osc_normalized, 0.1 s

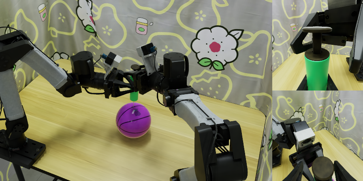R 233 -36 289, 37 91 -19, 92 -39 -6, 56. L 237 -38 228, 13 -99 3, -99 -13 0, 30. Camera -552 -379 907, 72 30 -63, 40 -92 1

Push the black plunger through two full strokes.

[0.017, 0.038, 0.014, 0.007, -0.010, 0.006, -0.05, 0.000, 0.000, 0.000, 0.000, 0.000, 0.000, 1.00]
